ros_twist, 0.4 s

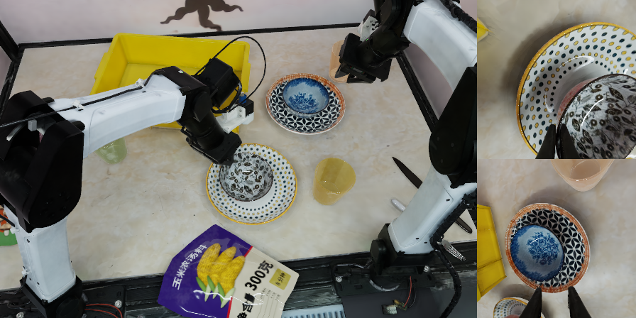R 400 -298 157, 34 20 -92, -33 -89 -31, 26. L 263 -20 68, -5 -33 -94, -73 -64 26, 4. Camera -117 -1 715, 50 -6 -86, -11 -99 0

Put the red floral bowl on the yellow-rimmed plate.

right_twist: {linear: {x: 0.000, y: 0.000, z: 0.000}, angular: {x: 0.00, y: 0.00, z: 0.00}}
right_gripper: {position: 0.026}
left_twist: {linear: {x: -0.001, y: 0.000, z: -0.007}, angular: {x: 0.00, y: -0.01, z: -0.01}}
left_gripper: {position: 0.000}
